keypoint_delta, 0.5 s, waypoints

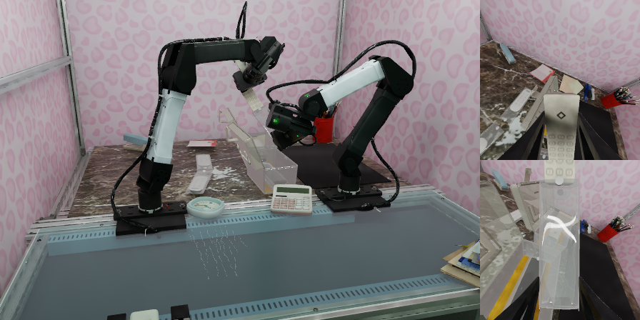R 141 364 1287, -21 42 88, 84 -38 39, 54. L 14 206 1419, -25 44 86, 84 -34 42, 43. Camera 520, 0 32 95, 100 0 0

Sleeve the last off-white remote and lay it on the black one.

R500500500533485515465516484 L503498488467519481540489518
